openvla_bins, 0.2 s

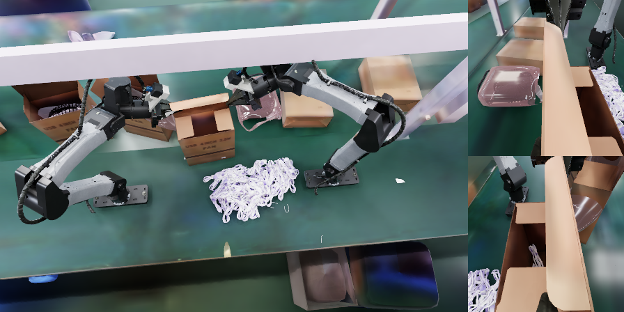R -12 -167 888, -84 37 40, -21 -90 39, 0. L -178 -152 898, 93 -8 35, 21 91 -36, 2. Camera 1048, -1 -39 -92

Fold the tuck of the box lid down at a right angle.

128 128 128 128 128 128 0 127 127 129 128 127 126 0
